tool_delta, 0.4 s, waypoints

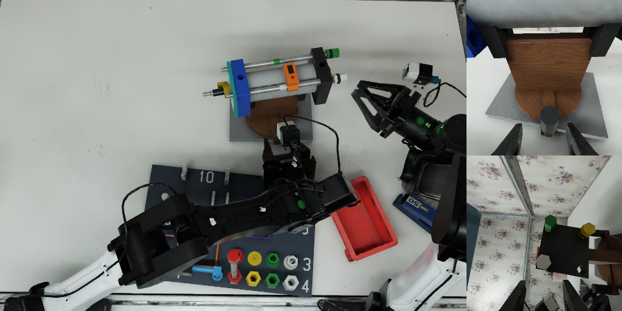R 247 808 423, -81 -7 58, -3 100 8, 35. L 101 928 368, -18 35 92, 98 1 19, 42. Camera 990, 1 94 34, 100 -1 0

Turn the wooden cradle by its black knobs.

R500500500500500500501 L501505518498497500501
